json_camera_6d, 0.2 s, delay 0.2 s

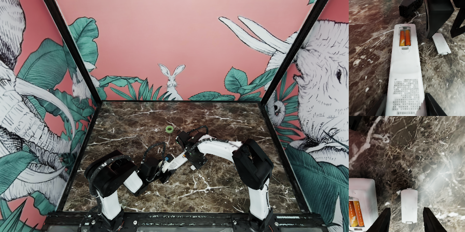R 115 244 927, 13 53 84, 64 60 -48, 43. L -17 269 927, 65 -8 75, 63 61 -48, 48. Camera 903, 0 -63 -77
{"right": {"position": [0.115, 0.244, 0.927], "rotation": [0.756, -0.597, 0.267, 0.642, 0.599, -0.479], "gripper": 0.043}, "left": {"position": [-0.017, 0.269, 0.927], "rotation": [0.425, -0.786, -0.449, 0.628, 0.613, -0.478], "gripper": 0.048}}

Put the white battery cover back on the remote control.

{"right": {"position": [0.117, 0.260, 0.941], "rotation": [0.742, -0.611, 0.275, 0.655, 0.575, -0.490], "gripper": 0.044}, "left": {"position": [-0.020, 0.274, 0.932], "rotation": [0.426, -0.801, -0.421, 0.642, 0.595, -0.483], "gripper": 0.004}}
